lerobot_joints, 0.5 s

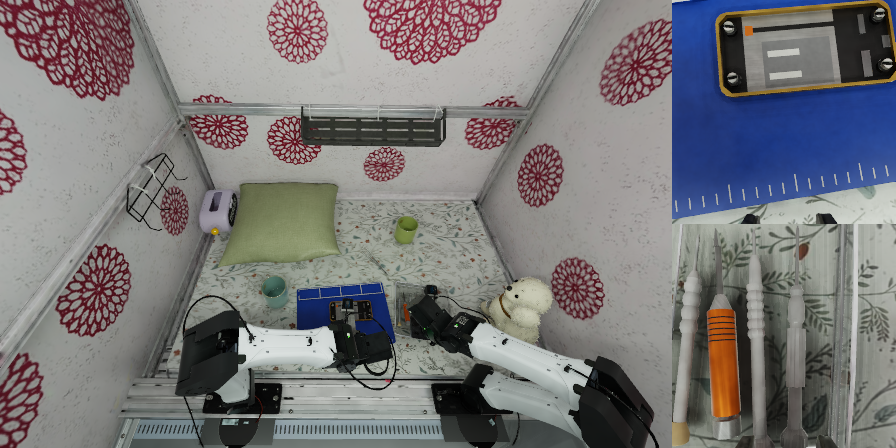R joints 43 60 26 -34 19 46, 192 -201 44, 49 -1 -87, -10 -99 -4, 28. L joints -79 90 57 -49 -28 -73, 134 33 78, 50 -4 -86, -6 -100 1, 28. Camera -132 71 868, 66 -1 -75, 0 -100 2
{"right_j1.pos": 43.1, "right_j2.pos": 60.1, "right_j3.pos": 26.0, "right_j4.pos": -34.2, "right_j5.pos": 19.0, "right_j6.pos": 45.7, "right_grip.pos": 30, "left_j1.pos": -78.5, "left_j2.pos": 90.5, "left_j3.pos": 57.5, "left_j4.pos": -48.6, "left_j5.pos": -28.0, "left_j6.pos": -73.2, "left_grip.pos": 30}

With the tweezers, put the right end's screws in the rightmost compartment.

{"right_j1.pos": 43.7, "right_j2.pos": 56.8, "right_j3.pos": 32.9, "right_j4.pos": -43.9, "right_j5.pos": 18.6, "right_j6.pos": 45.6, "right_grip.pos": 30, "left_j1.pos": -78.5, "left_j2.pos": 90.5, "left_j3.pos": 57.5, "left_j4.pos": -48.6, "left_j5.pos": -28.0, "left_j6.pos": -73.2, "left_grip.pos": 30}
